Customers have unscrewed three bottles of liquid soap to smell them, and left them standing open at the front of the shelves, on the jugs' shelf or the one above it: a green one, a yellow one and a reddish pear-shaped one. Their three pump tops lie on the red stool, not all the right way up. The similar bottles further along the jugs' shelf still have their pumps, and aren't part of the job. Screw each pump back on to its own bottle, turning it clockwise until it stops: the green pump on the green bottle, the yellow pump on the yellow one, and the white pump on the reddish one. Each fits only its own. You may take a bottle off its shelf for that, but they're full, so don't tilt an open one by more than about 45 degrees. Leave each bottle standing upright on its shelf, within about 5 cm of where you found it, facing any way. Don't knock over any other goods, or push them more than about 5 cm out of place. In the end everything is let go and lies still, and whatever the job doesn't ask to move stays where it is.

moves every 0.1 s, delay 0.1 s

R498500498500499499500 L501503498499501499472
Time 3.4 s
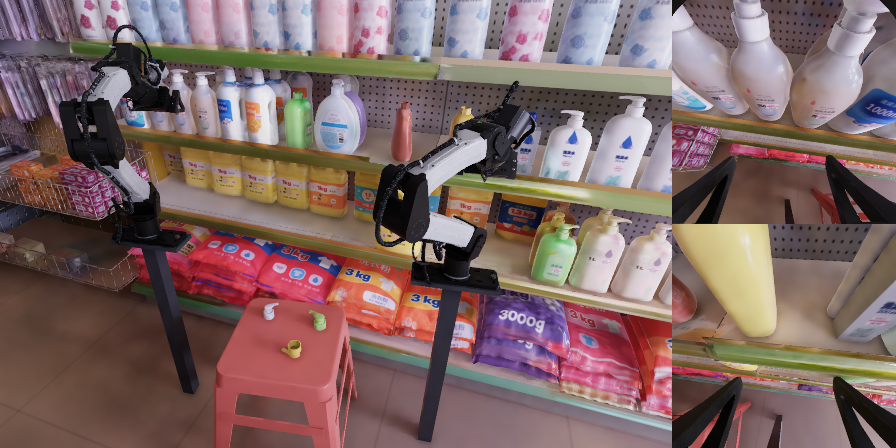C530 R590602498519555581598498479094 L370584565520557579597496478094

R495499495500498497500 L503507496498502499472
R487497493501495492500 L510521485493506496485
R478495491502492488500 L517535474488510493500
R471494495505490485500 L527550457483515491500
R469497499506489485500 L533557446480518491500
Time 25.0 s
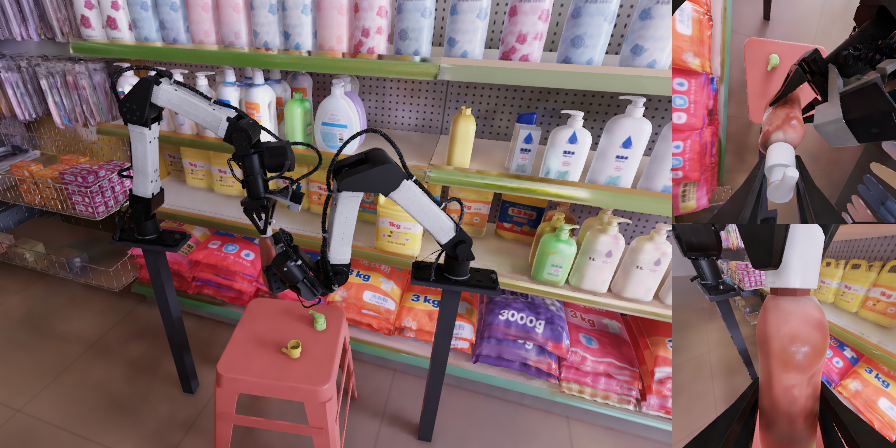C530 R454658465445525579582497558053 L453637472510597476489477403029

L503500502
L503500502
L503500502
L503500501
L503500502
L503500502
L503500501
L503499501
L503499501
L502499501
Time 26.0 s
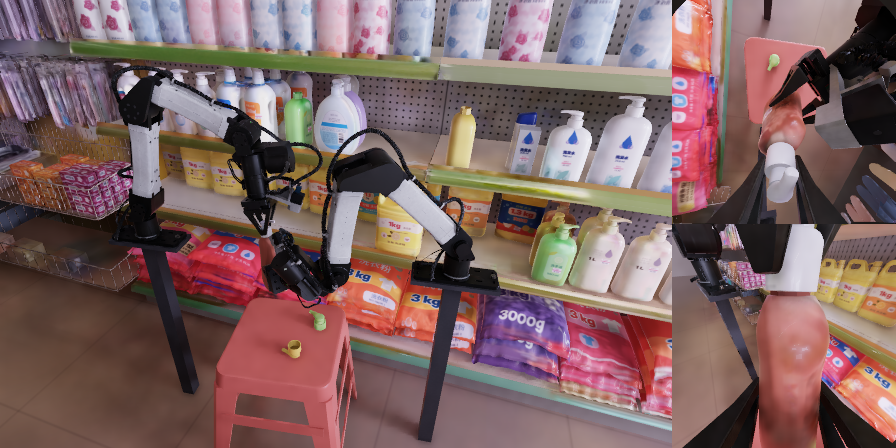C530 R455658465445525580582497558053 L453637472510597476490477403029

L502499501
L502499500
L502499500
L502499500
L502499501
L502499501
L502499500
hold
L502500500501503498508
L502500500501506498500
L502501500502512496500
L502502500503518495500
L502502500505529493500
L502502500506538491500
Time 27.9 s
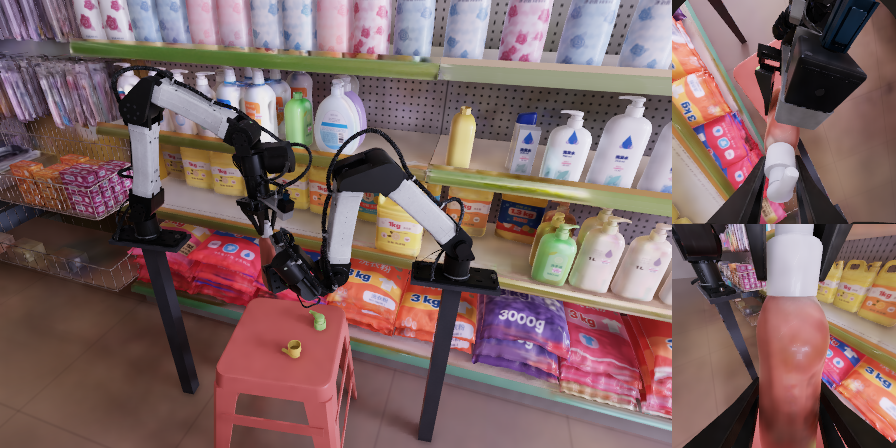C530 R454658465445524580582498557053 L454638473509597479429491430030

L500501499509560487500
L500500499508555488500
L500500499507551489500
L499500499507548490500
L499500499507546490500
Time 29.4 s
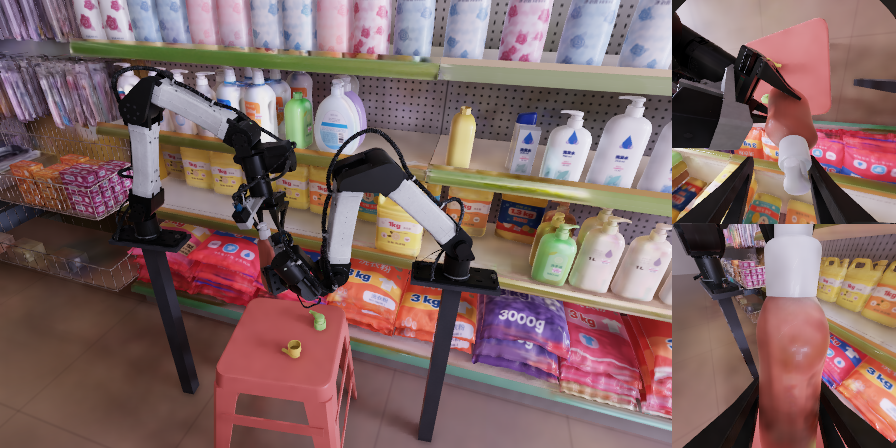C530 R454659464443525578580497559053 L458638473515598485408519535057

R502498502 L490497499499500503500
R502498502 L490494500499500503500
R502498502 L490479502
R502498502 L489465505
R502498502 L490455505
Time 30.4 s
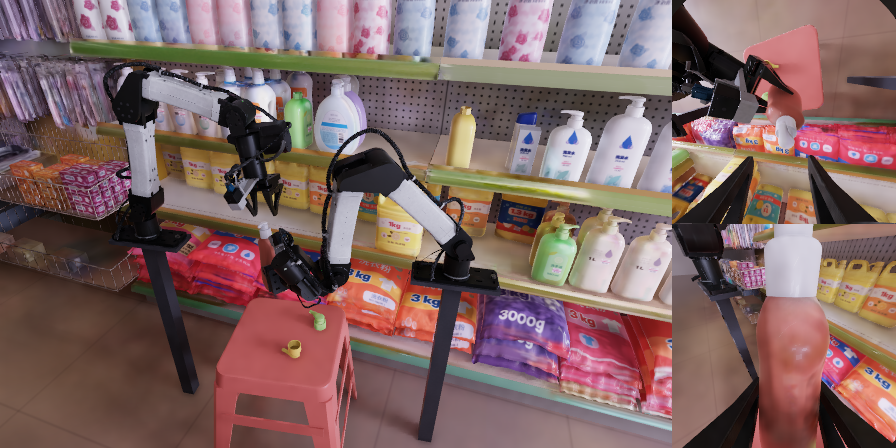C530 R454658465444525579581497558053 L454626475513598485409517537057

L497490500
L499490499
L499489499
L500490500
L499493500
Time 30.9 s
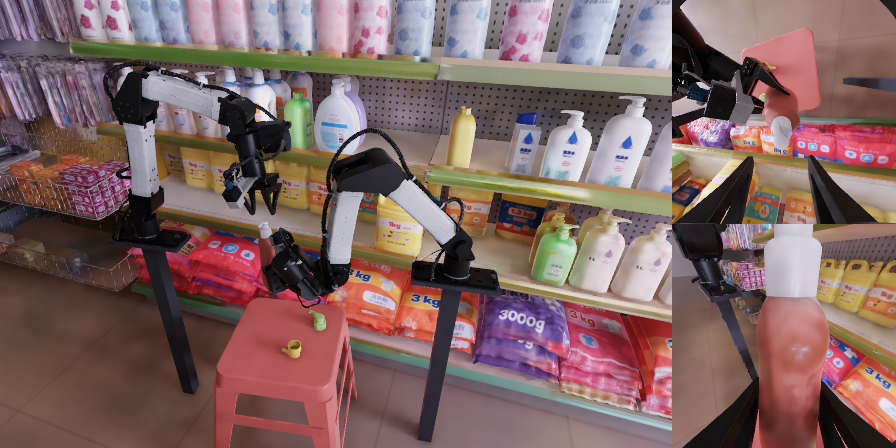C530 R454658465444524579581497558053 L453625476511598485408516537057

L499496500
hold
hold
hold
hold
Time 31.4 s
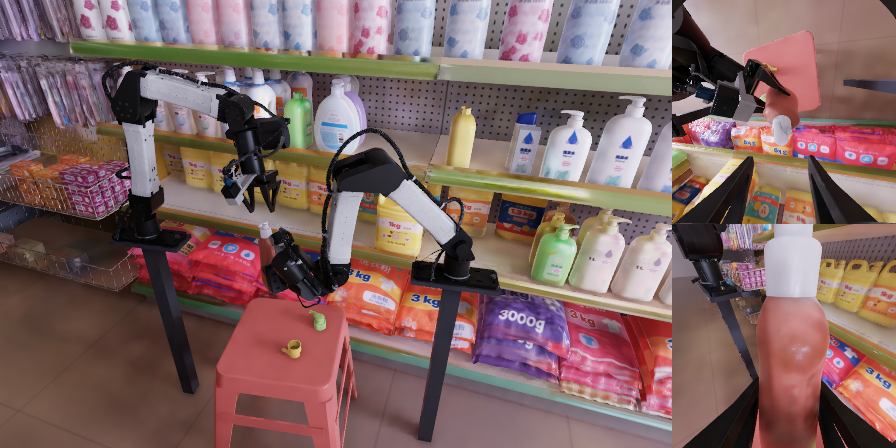C530 R454658465444524579581498558053 L453624476511598483408517536057

R503500501 L498499501
R506500502 L494498502
R519499505501502500490 L483494506500499499500
R531496509502504500490 L473493511
R551488514504507501490 L475493521502489497537
R564478518505510504490 L484493528503481494537
R571465521506513508490 L508493541503465486519
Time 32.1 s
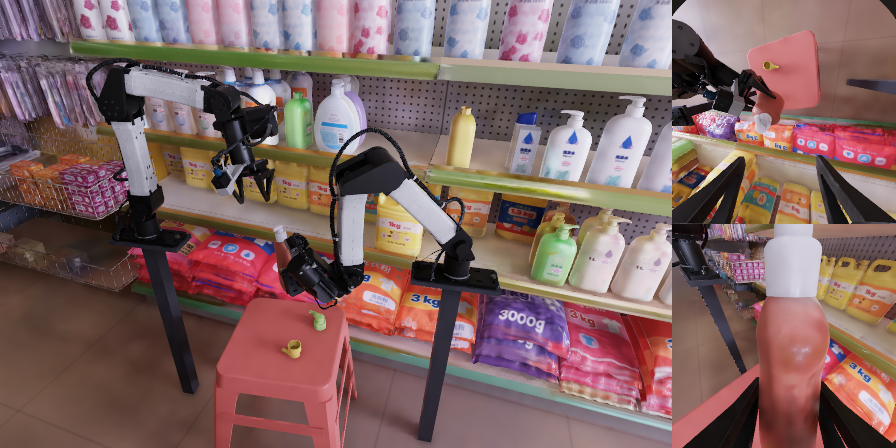C530 R468662468448526582583490556053 L447618479518597483408523531084

R573460521506514509490 L530492552504451478500
R572454523506515509490 L545490561502441470500
R573452525507515508490 L552487564499437464500
R567447527507515506490 L550482568495435458500
R563445529507515504490 L547477570492435453500
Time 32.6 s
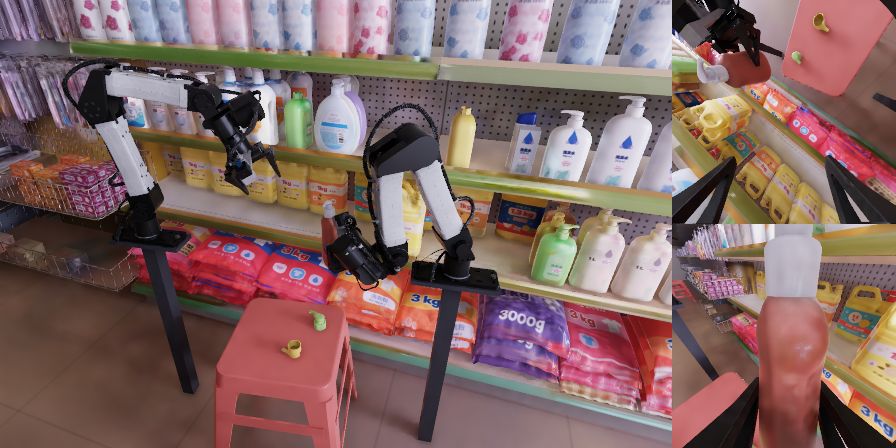C530 R497646477459516590590493542053 L453614497546589503414545477093

R553440531506514502490 L540471571489436448500
R549440533506513497490 L534466571487438443500
R544441532507511489490 L523462569485441439500
R539444530507509483490 L514458567484443435500
R532447528506507478490 L502454562482447431500
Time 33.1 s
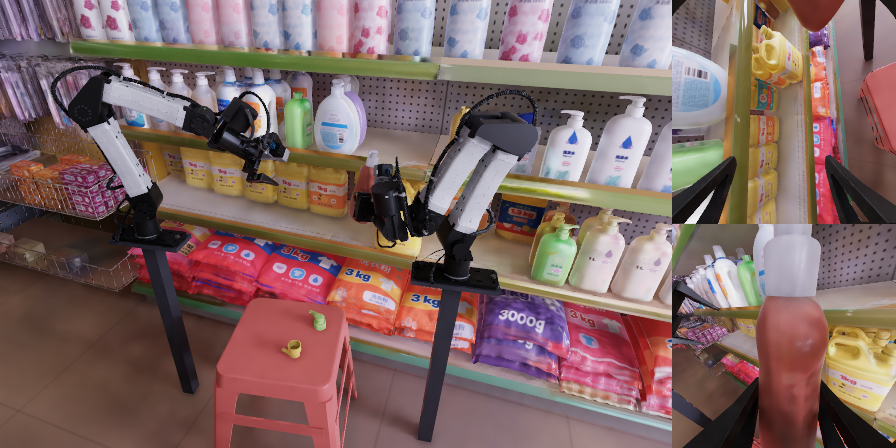C530 R517614490476504597596518523053 L461613519570561536481565427093

R523447526505505475490 L492450557482450428500
R512447523503502477490 L483451554483455428500
R506450521502499479490 L478451552485459429500
R499465516501496480490 L478457546488467438500
R494476513500494482490 L480467539490473448500
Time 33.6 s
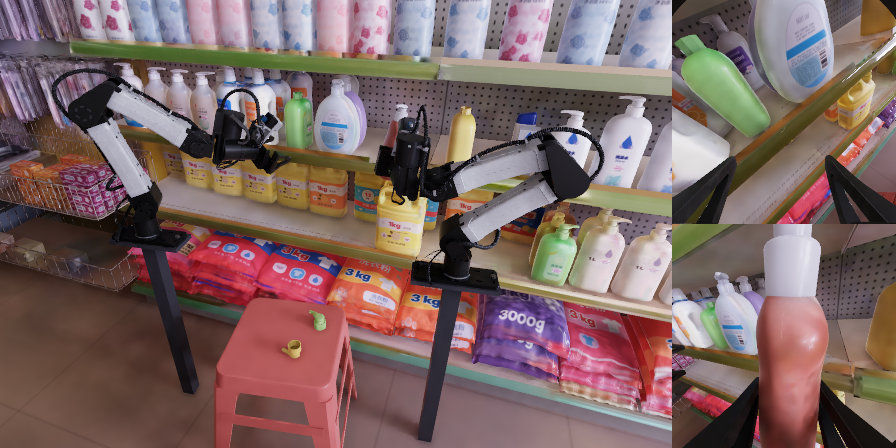C530 R533590502499499600599513501053 L458604538571522567559533426093

R489487507499492484490 L483477527494482462500
R487491504499491487490 L487485517497487473500
R485493501499490490490 L489491510499491482500
R485494501499490492490 L491496507499493488500
R485493501500490494490 L492500506500494492500
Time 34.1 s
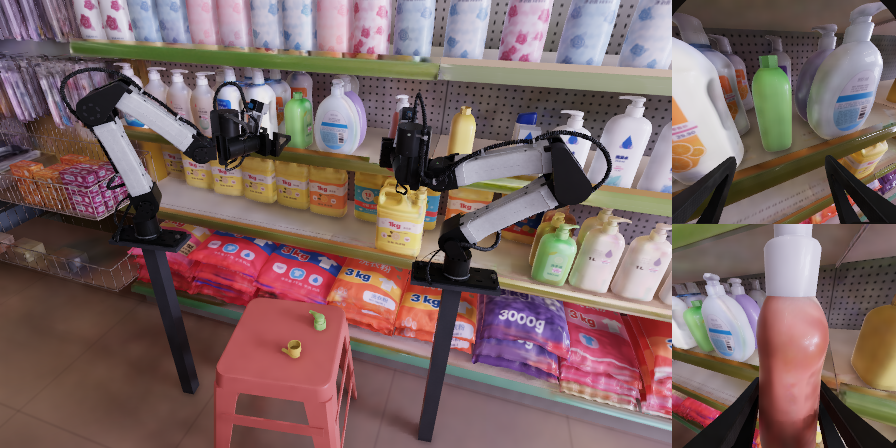C530 R535587505503500600600503497053 L456597545564504577577503436093

R485492501500490495490 L492503505500494494500
R484491500500490495490 L492503505500494495500
R484492500500490496490 L494502504500495496500
R486493500500491496490 L496497503501497496500
R488496500500492497490 L498495501501499496500
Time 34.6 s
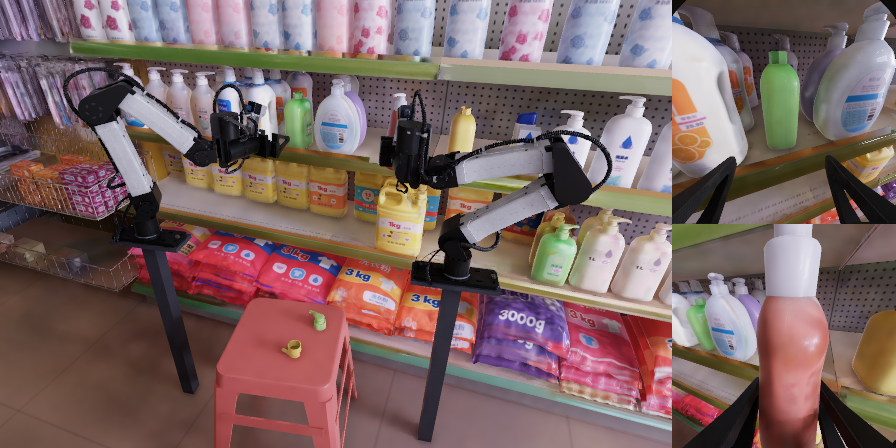C530 R535586505501500600600501499053 L454599546561504579579501439093

R490499500500494497490 L499496500
R493500500500496499490
R496499500
hold
hold
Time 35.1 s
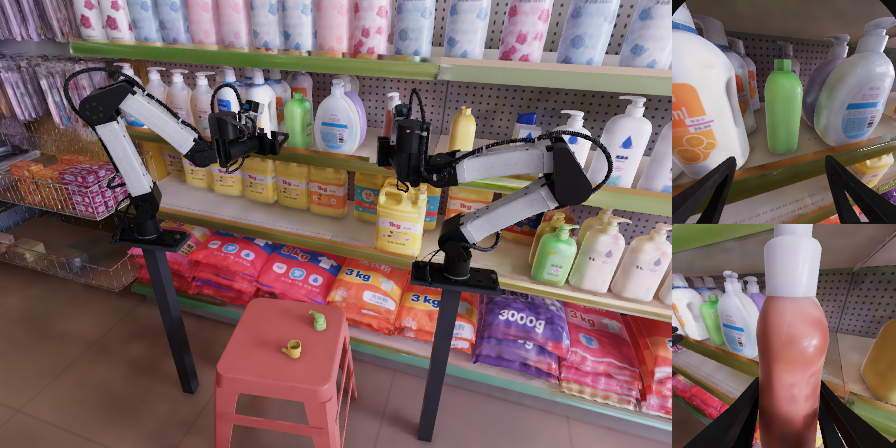C530 R531586505494500600600497506053 L454597546560500580580498440093

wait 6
R502499502
R502499503
R505496513501500502490
R507494521502499503490
R510491534503498504490
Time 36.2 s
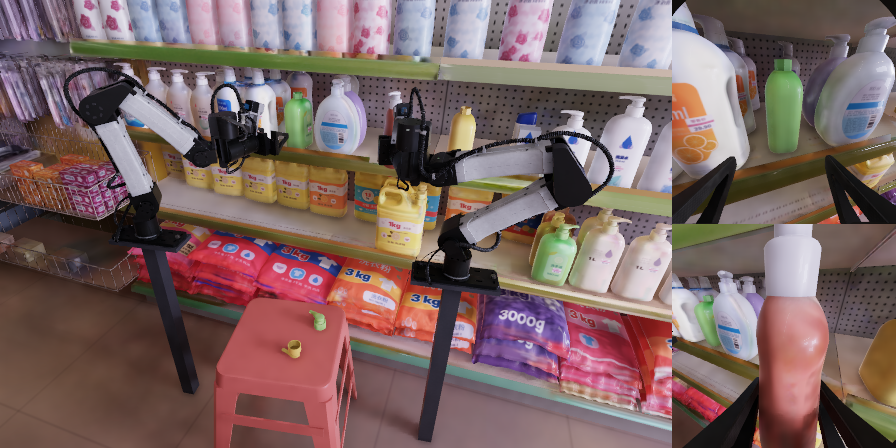C530 R534586508497500600600497503053 L454597546560500580580498440093

R508488542505495505490
R506483549506493505490
R503479551508490505490
R498476549509488505490
R497471546512487506490
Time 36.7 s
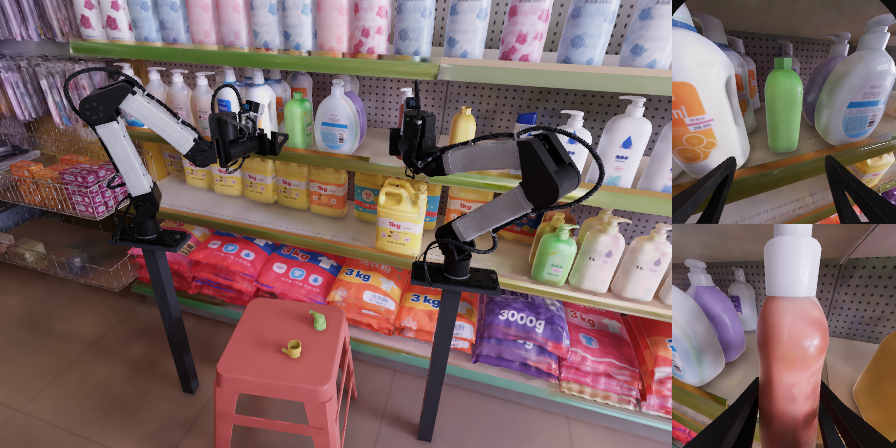C530 R544588528505504600600495495053 L454597546560501580580499440093

R494468536513487507490
R494467528514489507490
R492472515515491507490
R491477507515492507490
R492485501514494506490
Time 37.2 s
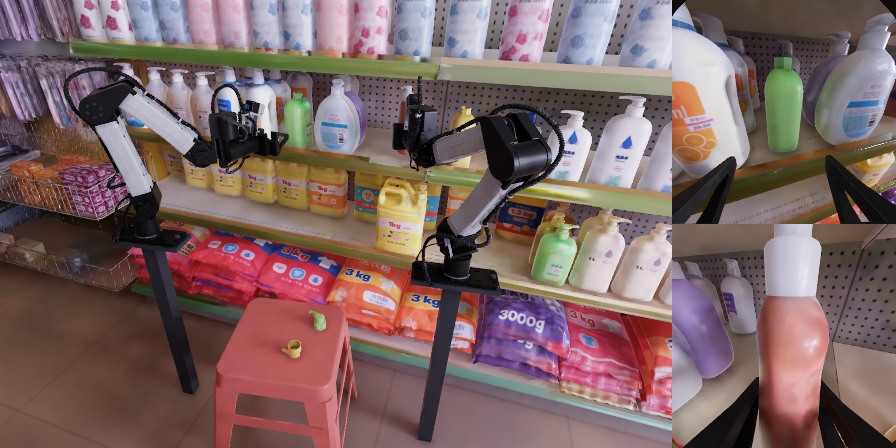C530 R546590542498505600600496502053 L454597546560501580580499440093

R495494498513496506490
R498499496511497505490
R499501496509498504490
R499509496503498502490
R499518497498498500490
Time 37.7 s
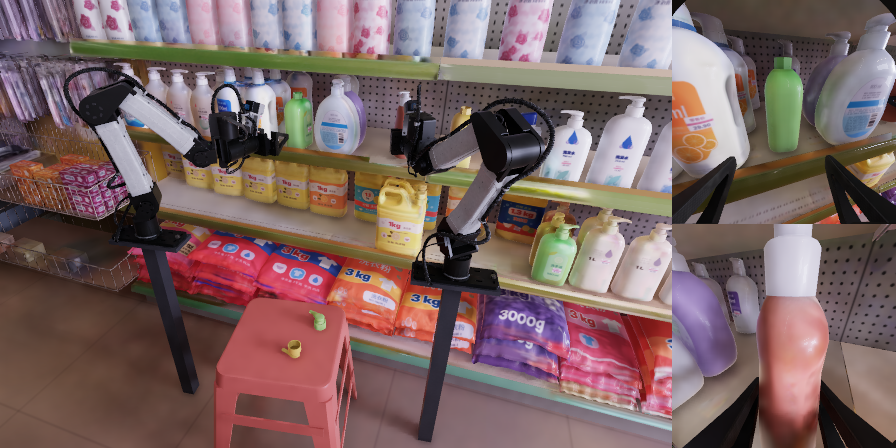C530 R545594543495502600600497505053 L454597546560501580580499440093

R499515496
R499511496
R499511496
R499511496
R499511496
R499511496
R499511497
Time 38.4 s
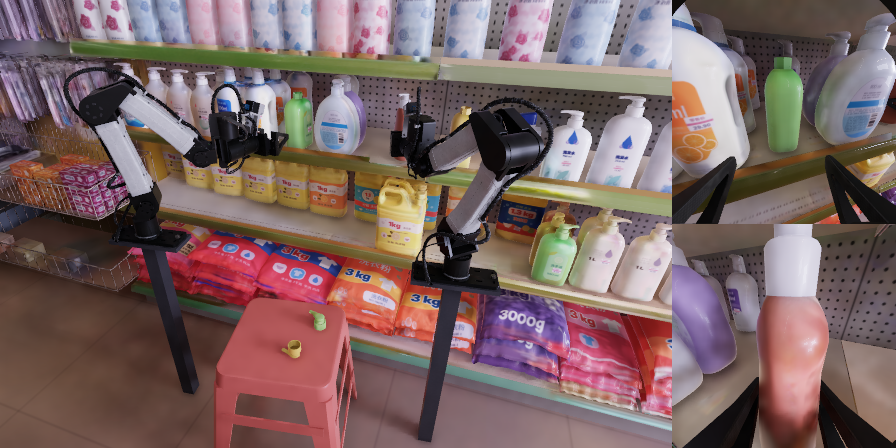C530 R545595543495502600600497505053 L454597546560501580580499440093

R499510498
R499505499499499500540
R498500500500499500540
R499498499500500500536
R500498499498500499505
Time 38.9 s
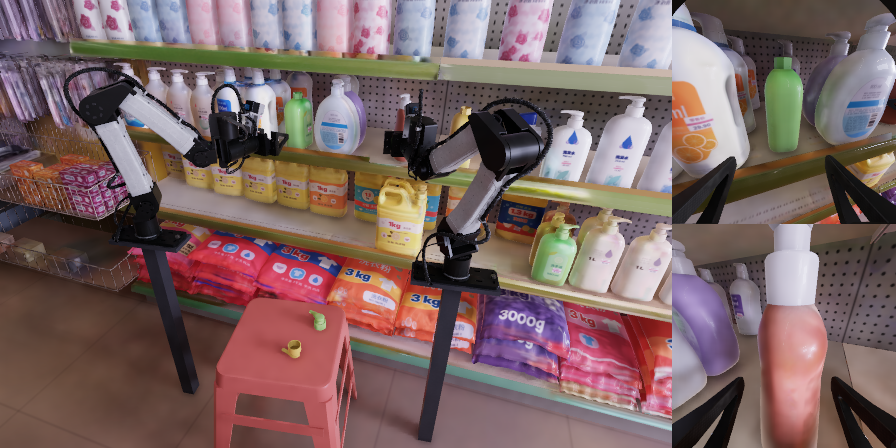C530 R545594542494499600600498506090 L454597546560501580580499440093

R501498488497501499500
R502496478497501499500
R505498461496501498500
R506511449493502497500
R509525447488504495500
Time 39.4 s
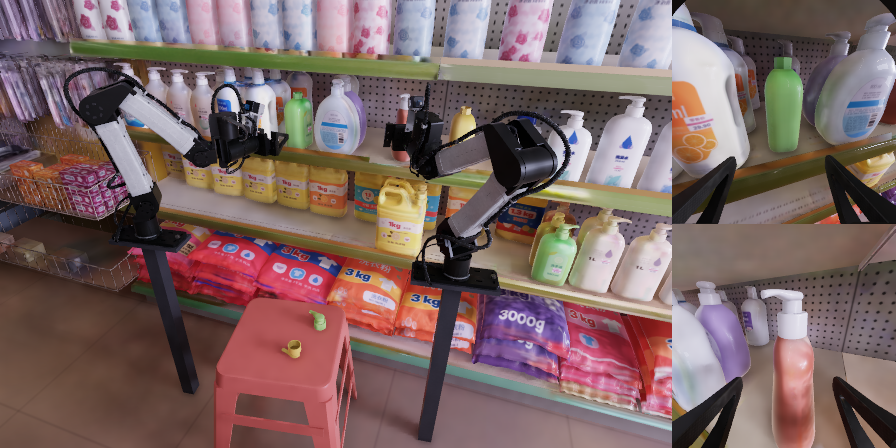C530 R544585534490490599599502510094 L454597546560501580580499440093

R511532451486506493500
R513536463485507492500
R513539472484508490500
R513539486485509489500
R511538493486508489500
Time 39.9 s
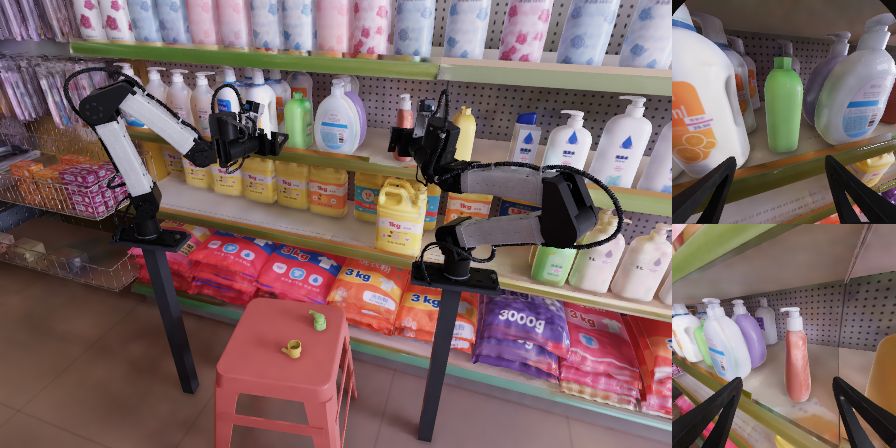C530 R544582515487488598599506514094 L454597546560501580580499440093

R511534499487508489500
R509529499489506491500
R507525500491505492500
R506522500492505493500
R506521499492504493500
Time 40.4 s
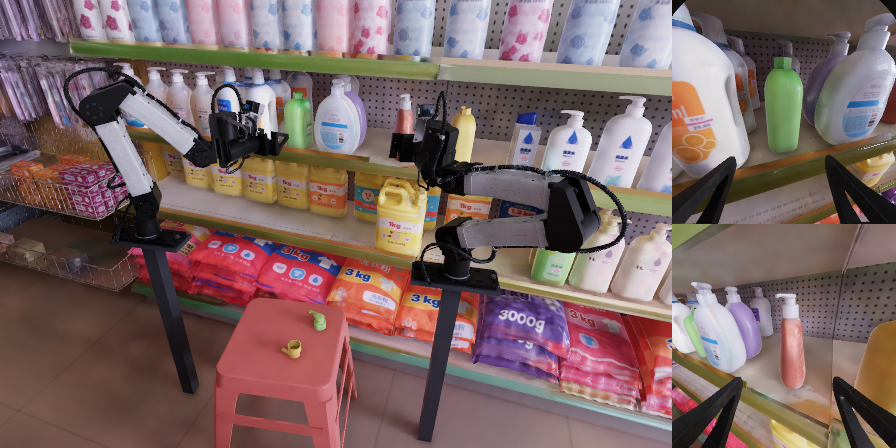C530 R545586514490493599599504510094 L454597546560501580580499440093

R505521499492504493500
R505520500493503493500
R503517500494502494500
R502514500495502495500
R501509500497501497500
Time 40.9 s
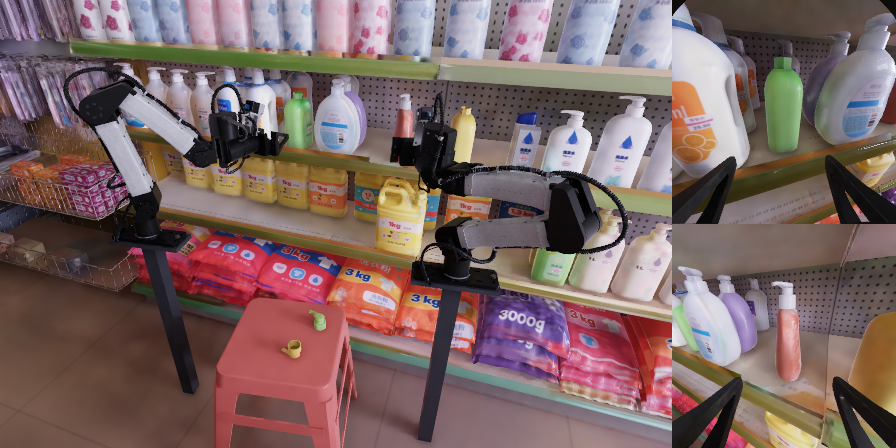C530 R547590514493498600600500507094 L454597546560501580580499440093

R500504500
hold
hold
hold
hold
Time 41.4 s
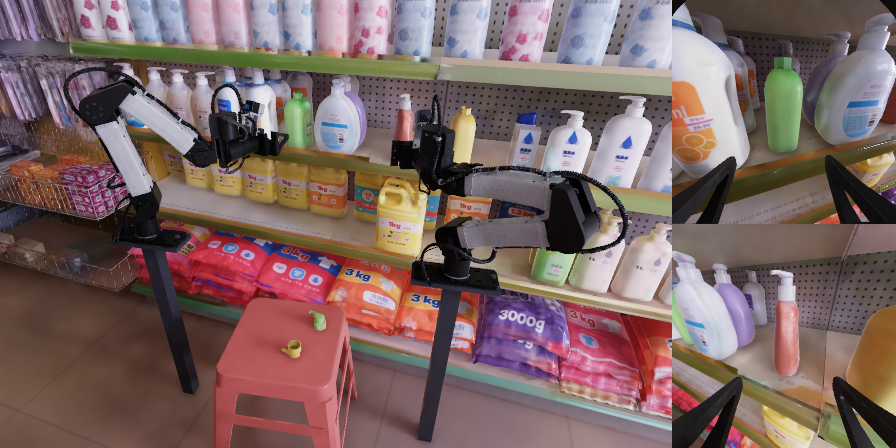C530 R547592514494501600600498506094 L454597546560501580580499440093

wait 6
R497501499499498499476
R495504498498497499476
R484518493493492495487
R473532487489487491500
R461553484482480486500
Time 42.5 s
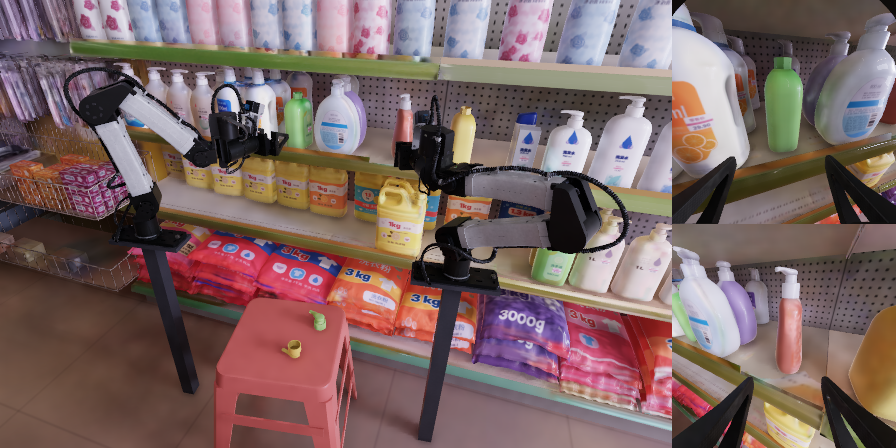C530 R544593513490503599599496510070 L454597546560501580580499440093

R456569485476476482500
R453582486472474478500
R449589484469471476500
R448588473469470477500
R448581465469470479500
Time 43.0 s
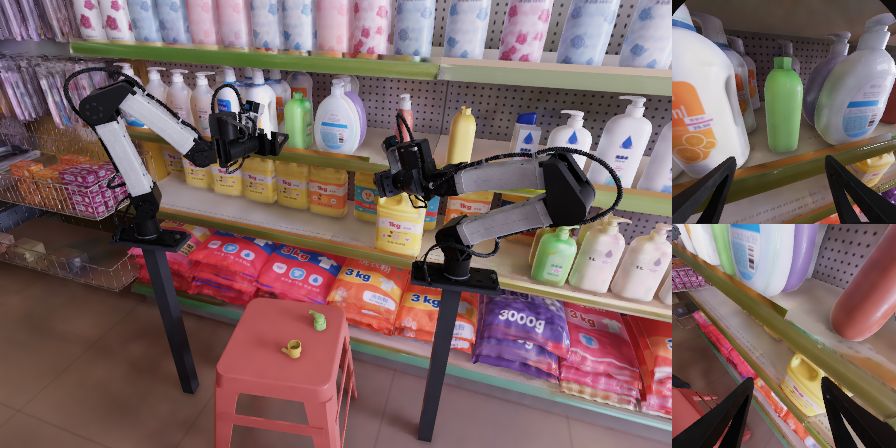C530 R530615508470531590591482537070 L454597546560501580580499440093

R449574456471472481500
R450568454472475482500
R450560453473479483500
R449555453474482484500
R451556452474484483500
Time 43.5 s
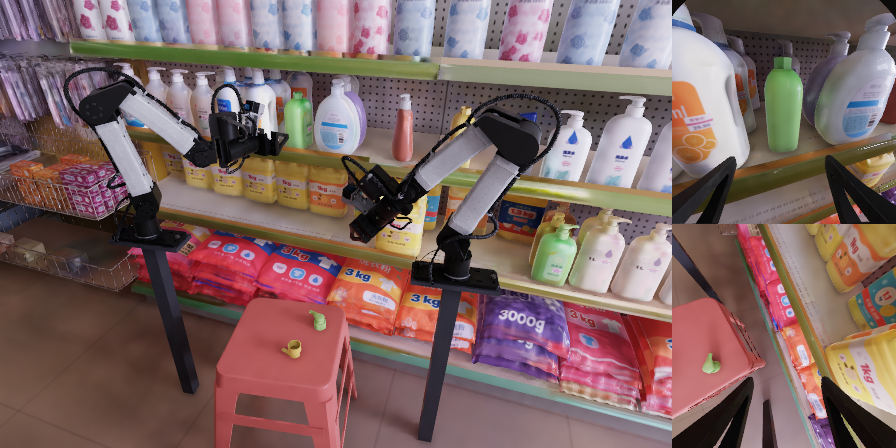C530 R511651490463577552561477576070 L454597546560501580580499440093

R456560450474486481500
R461562448474488478500
R466563446475489476500
R474558449477491475500
R483554451478492475500
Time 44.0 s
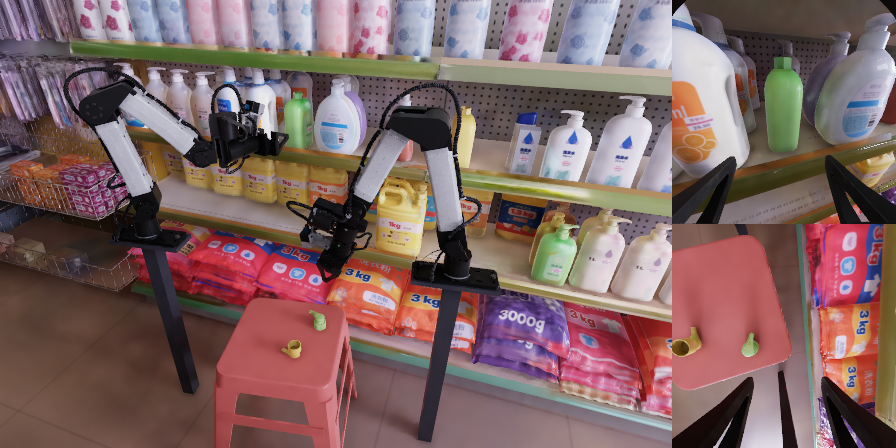C530 R491675472478595522539488591070 L454597546560501580580499440093

R496542461482495478500
R506533469486497480500
R515521478490499483500
R517514484492500486500
R518510488494501489500
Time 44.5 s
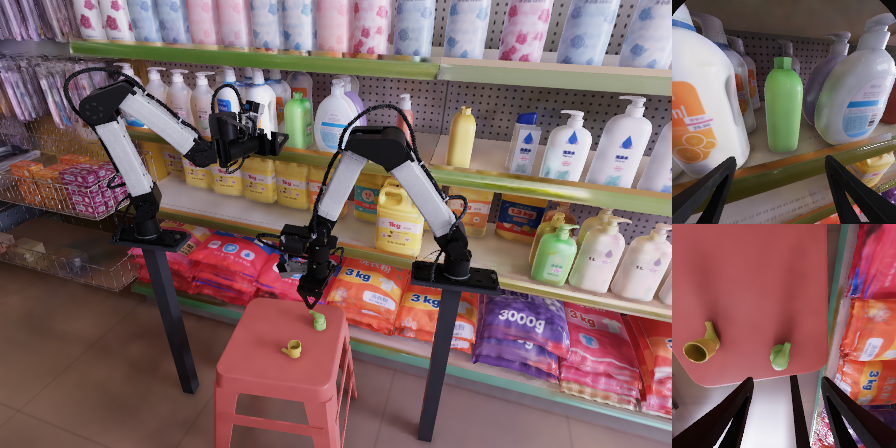C530 R483687462492599506531497595070 L454597546560501580580499440093

R518509491495501490500
R517509492496501491500
R516509492496500491500
R516509492496500491500
R514507493496500492500
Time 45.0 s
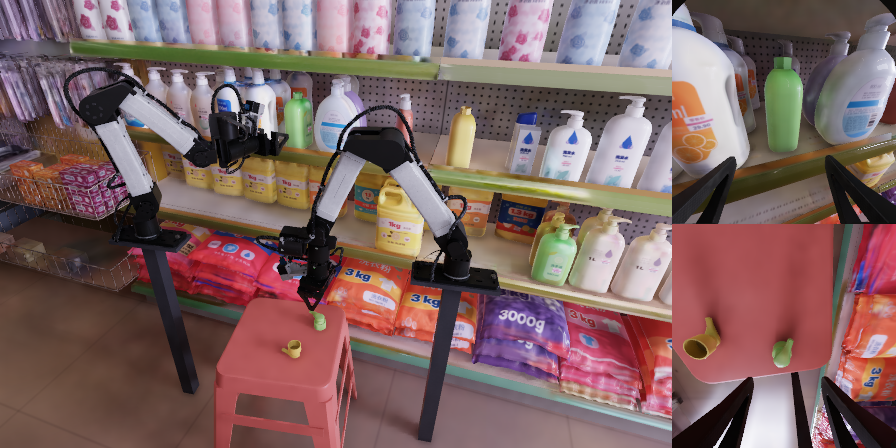C530 R484688461495600504531498595070 L454597546560501580580499440093

R511504495497500495500
R506501497499500497500
R502500499
hold
hold
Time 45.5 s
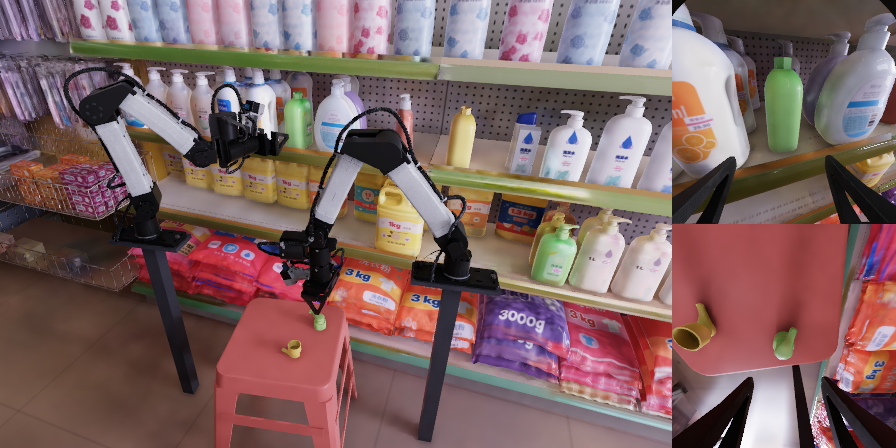C530 R487689459501600501531498595070 L454597546560501580580499440093

hold
hold
R498505500500502501500 L505500503500497500493
R497510500500503501500 L509499507500494500493
R495519499500504501500 L518499516500489500495
R490526499500505502500 L527496524500485499500
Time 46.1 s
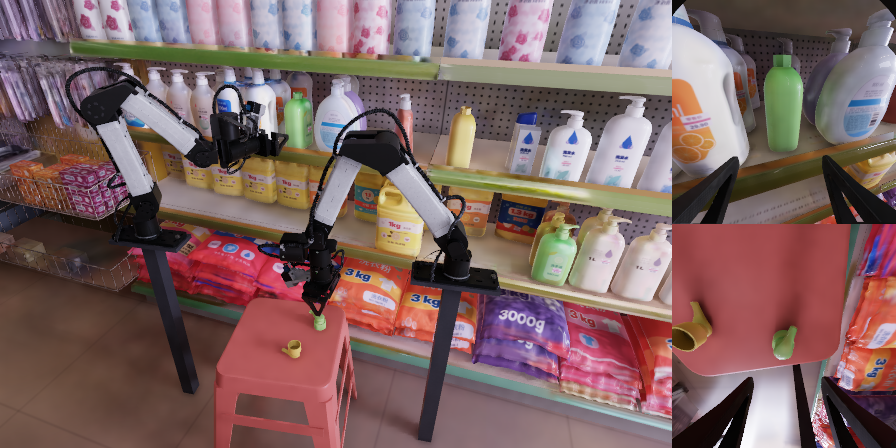C530 R489691459504600501533498594070 L455598547559502581581499441087

R487529499501504504500 L528494533500486498500
R486529500501503506500 L524494539501488498500
R486525501501502506500 L518495543501491498500
R485522502501501507500 L517497542501494499500
R484515502501501507500 L517498533
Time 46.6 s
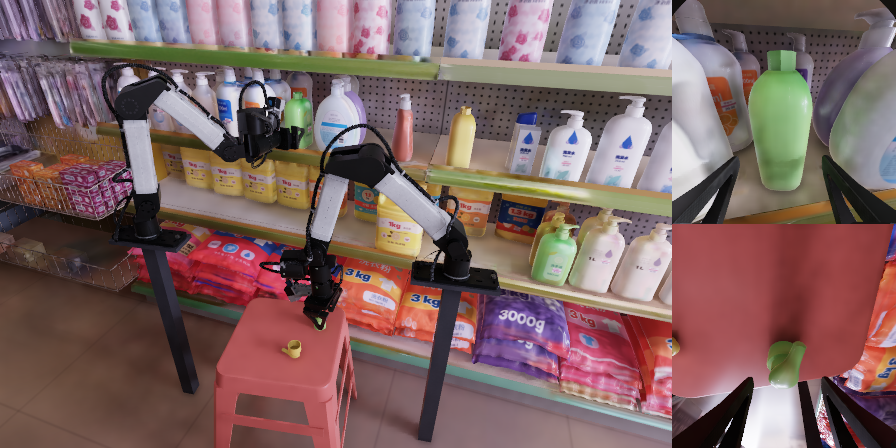C530 R490702458507600500536497593070 L464598559548502588588499452087

R485510502501500507500 L518499524
R486505502501500506480 L516501514
R487502502501500506480 L513503508
R489501502501500505489 L511504505
R491501501501500505500 L509505504
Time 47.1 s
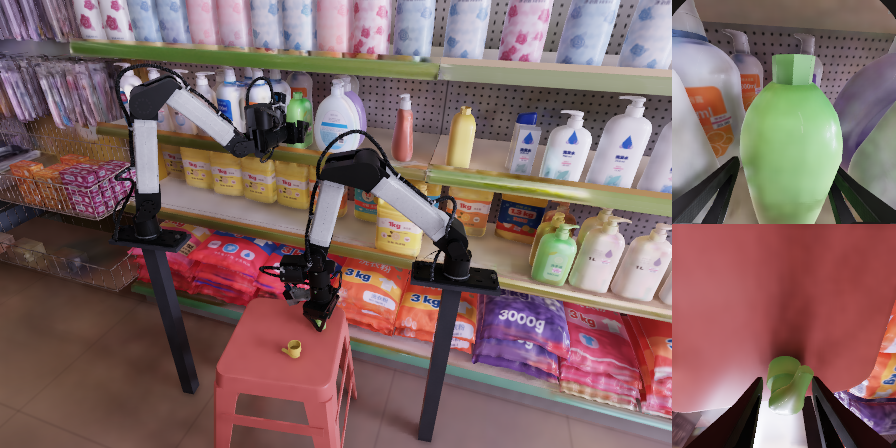C530 R488706458505600501537497593051 L467596568545500589589498455087

R491500501501500504500 L509505503
R491501501501500504500 L508505503
R494500501501500503500 L508505503
R495500501 L508505503
R498500501 L506504502
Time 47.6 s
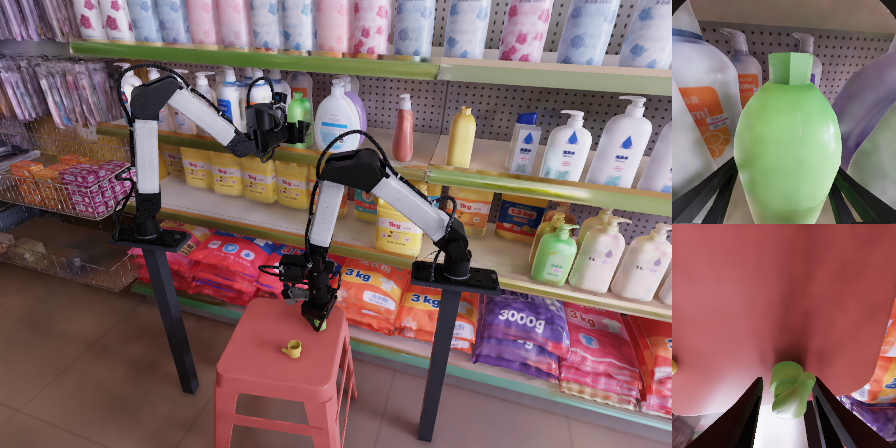C530 R486706458502600501537498593051 L468597568546500589589498454087

L504502501
R501500501500500500476 L502500501500500500460
R502500501500500500476 L501500501500500500460
R502500501500500500487 L500501500500500501460
R502500501500500499493 L500502500500500501460
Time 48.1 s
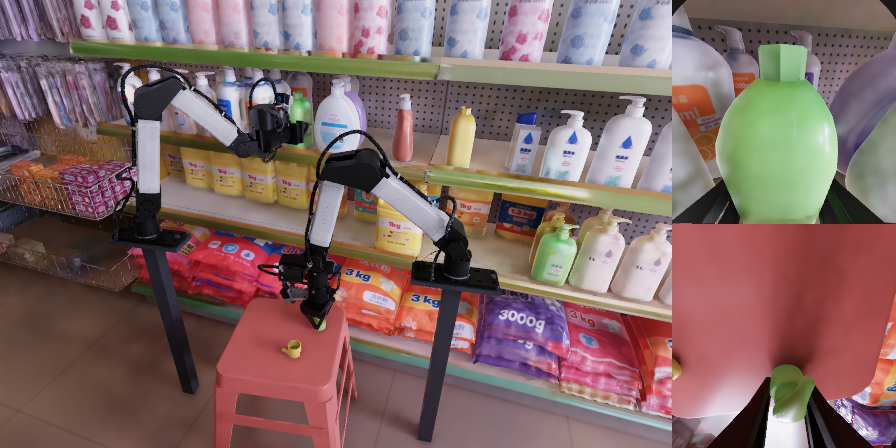C530 R485706458500600501537499593034 L469597569546500589589498454062

R503500500500500499493 L500502500500500501460
R503500500500500499493 L500502500500500501460
R503491500 L500492500500500500490
R503482500 L500482500500500499490
R503467500 L500472500
R502452500 L498463499
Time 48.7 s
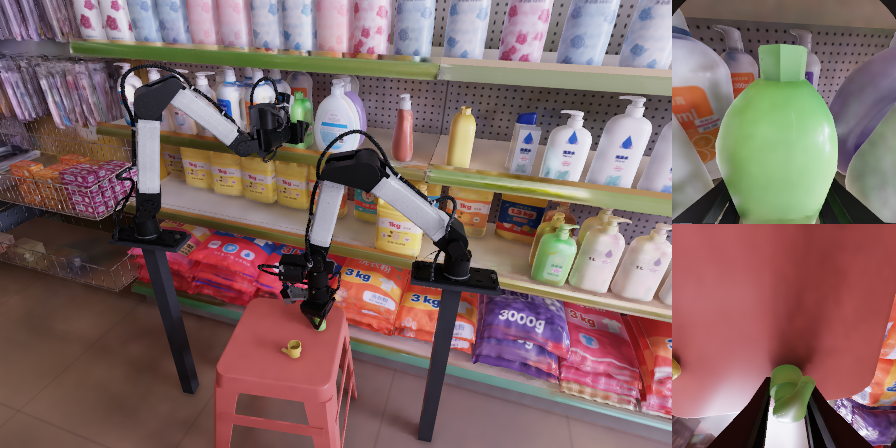C530 R486706458501600501537498593034 L470597569546502589589500454062

R497450501 L496463498501500496490
R496455501 L494463497502500494490
R502472500 L493464497503500492490
R507483500 L493464497504500491490
R506487500 L492464497504500491490
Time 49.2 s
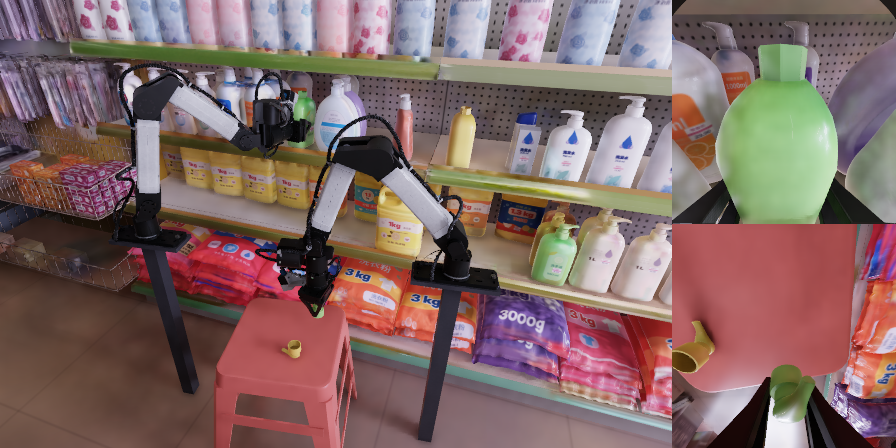C530 R485695458499600501537499593034 L471596570546507589589503454062

R504488500 L492464497504500491490
R502487500 L492464497504500491490
R501487500 L493465497504499491490
R500488500 L493466497504499490490
R499491501 L495466498505499489490
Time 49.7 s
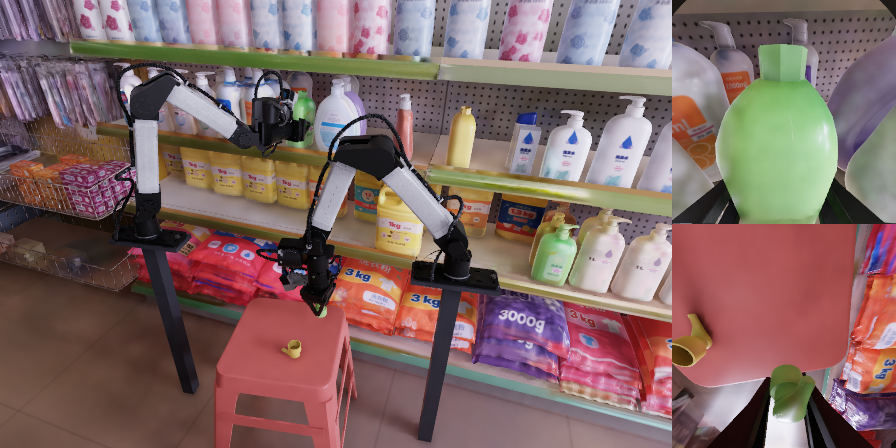C530 R486693458502600501537498593034 L471596569546509588588505453062

R500496500 L496467498505499488490
L497470499505499489490
L499475500504499490490
L500481500504499491490
L501485500503499493490
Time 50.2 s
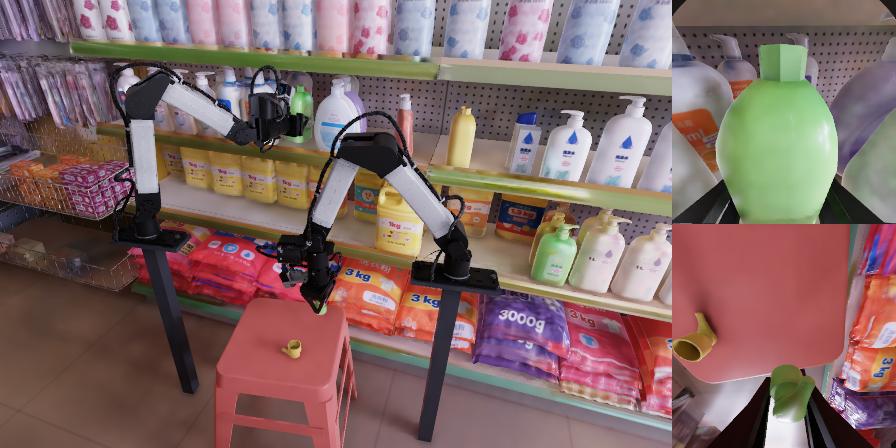C530 R486691458502600501537498593034 L470591569547505588588503453062

L500487501502499494490
L500492501501499496490
L501495501
L501498500
hold
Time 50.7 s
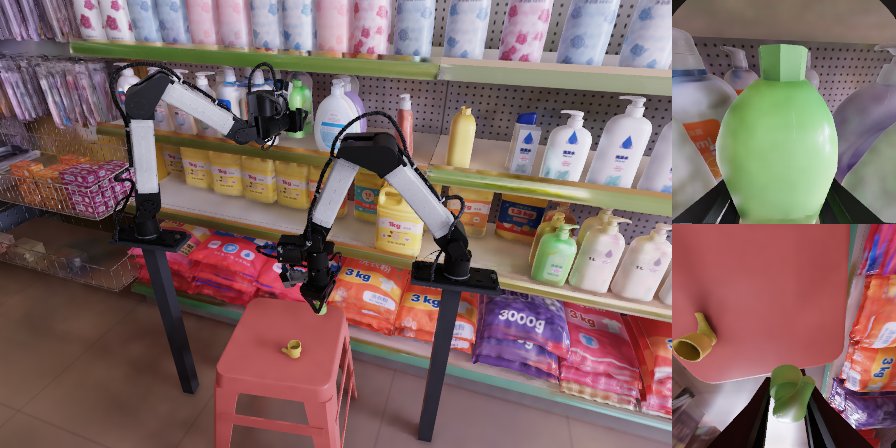C530 R486691458502600501537498593034 L469587569545500589589499455062

L501503500
L501503500
L501503500
L501503500
L501503500
L502503500
L502503499
L501503500
L501503500
L501503500
R499498501 L501504498
R499496501 L500504496
R499484501499499502490 L496505486
R500472501499498503490 L493506476499501502490
R500451502498498505490 L486509459499501503490
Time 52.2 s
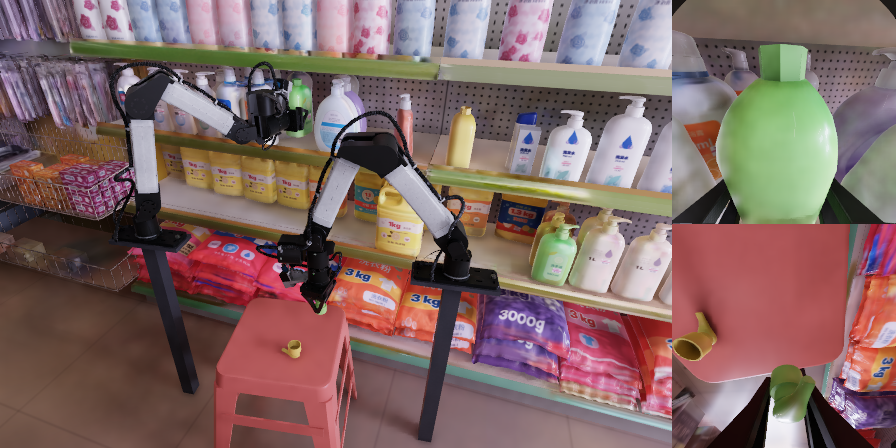C530 R486690458501600501537498593034 L470587568546500589589498454062

R499437502497497505490 L478513447498500504490
R502428502496496505490 L473517440498498506490
R507427501495495504490 L471519439498497507490
R510427500495495502490 L469528442499496509490
R509426499495494502490 L468536445499496511490
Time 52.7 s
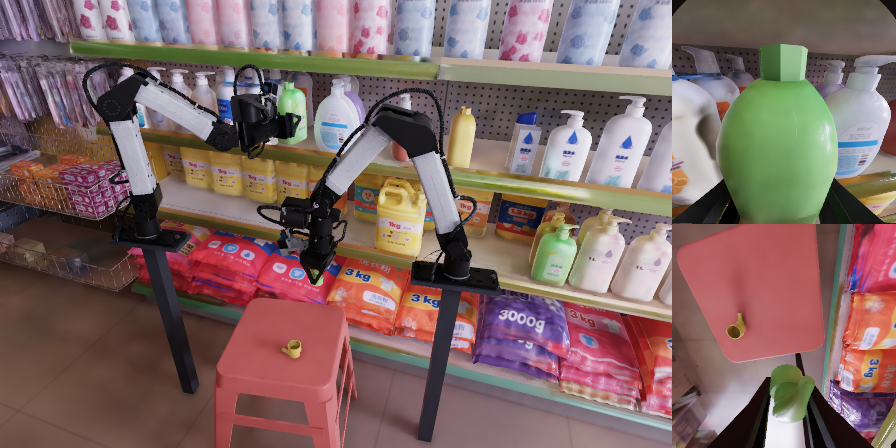C530 R484665460490599500535503594034 L465585544551500586586496449062

R505424499495494503490 L469556452499497513490
R506423499495494504490 L470569458499500512490
R507426499495494504490 L472585463499503512490
R508430498495494503490 L474592466499505510490
R508441497496495502490 L478594466499506509490
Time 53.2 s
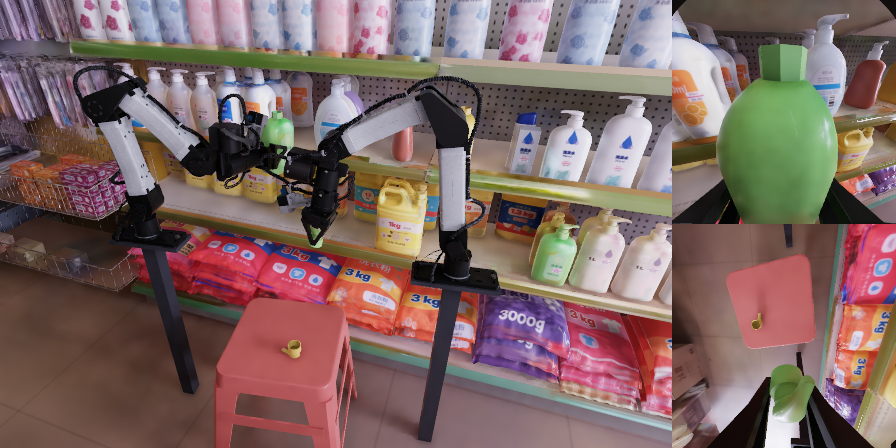C530 R484635461481598497530509595034 L457602523557505582582502443062

R508451496496495501490 L480597464499507509490
R509466496496496500490 L481594462500508510490
R507475497497496500490 L480587462500508509490
R504483497497497501490 L485577461500508508490
R501486497498497502490 L488571461500507508490
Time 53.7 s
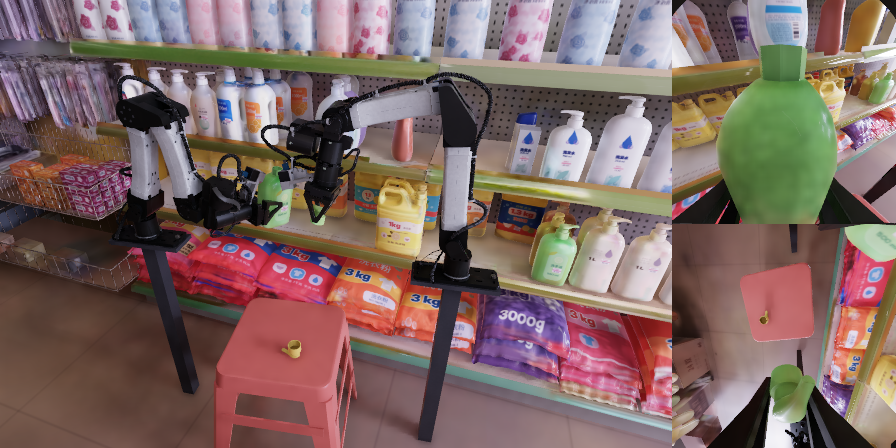C530 R486622461481598494527511596034 L455635503571513569569508428062

R499487498498498503490 L499562458500508507490
R497486499498498504490 L510554455499508505490
R496486499498498504490 L519546454499509506490
R496487499499498504490 L523543454499511508490
R496489499499499504490 L522539459501511511490
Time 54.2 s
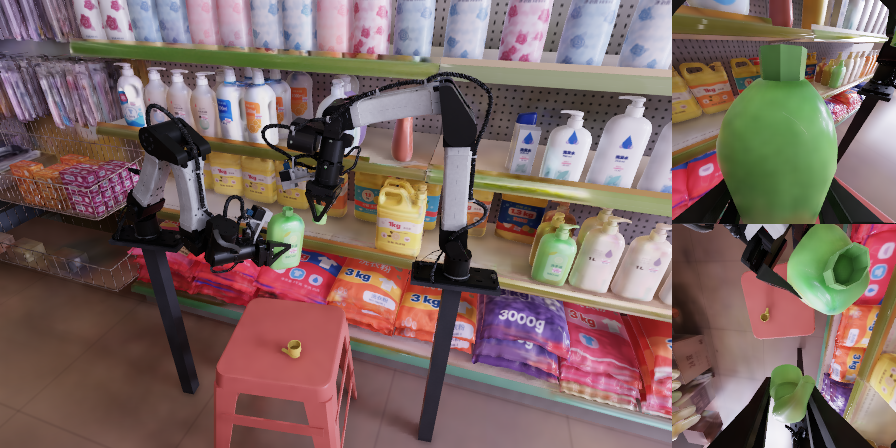C530 R487621461481598493526512596034 L466651478584516552553498416062

R499493499 L520539463503511513490
R499497499 L510539475505509514490
L504538483506508514490
L495537494507505513490
L492535500507503512490
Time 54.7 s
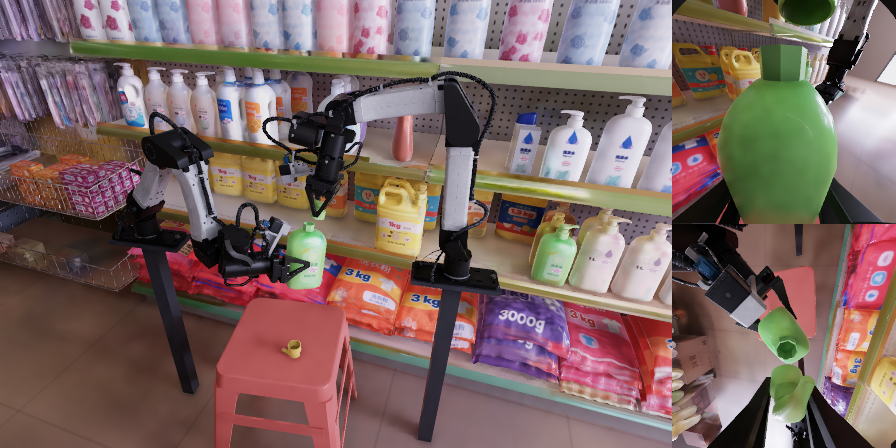C530 R486618461478597492525514596034 L479651460591518536539487409062

L488534505508501511490
L486533508509500511490
L485533510509499511490
L485532511509498511490
L485532511509498510490
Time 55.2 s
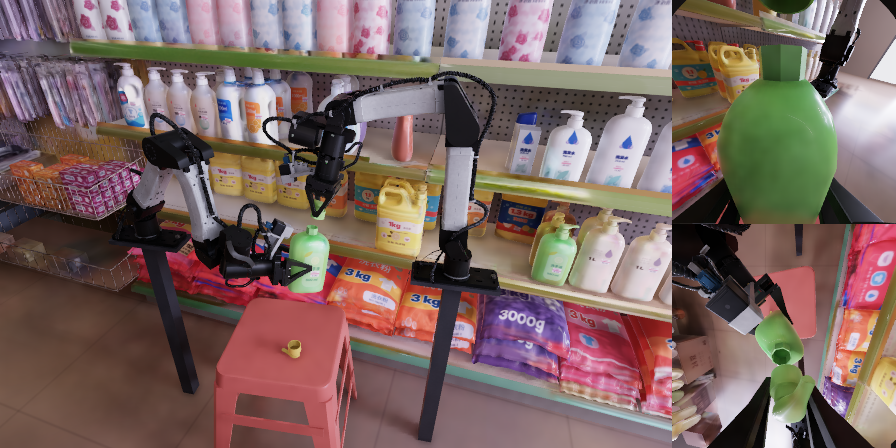C530 R486618461478597492525514596034 L481652458593520532535487407062

L485531511509497510490
L485528511509497509490
L487520510507497507490
L490510510505497504490
L494503509503497501490
